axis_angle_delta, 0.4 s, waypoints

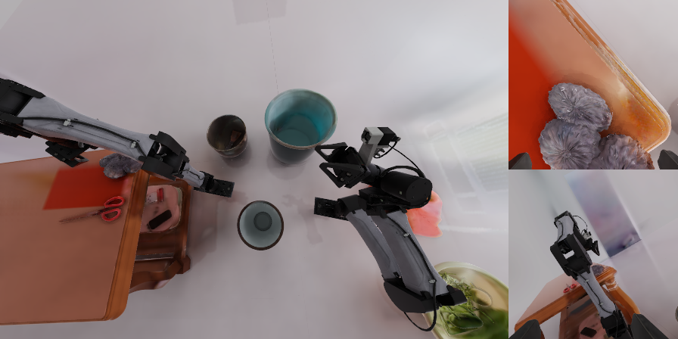R 85 -111 560, 7 94 32, 87 10 -48, 65. L 13 581 547, 5 49 -87, 90 -39 -17, 92. Camera -81 0 916, 27 15 -95, 20 -98 -10

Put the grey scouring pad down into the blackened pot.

right position: 0.0 0.0 0.0; rotation: 0.19 0.80 -0.56 0.1; gripper: 6.5
left position: -2.5 1.8 -0.3; rotation: -0.11 -0.66 0.74 5.5; gripper: 9.2
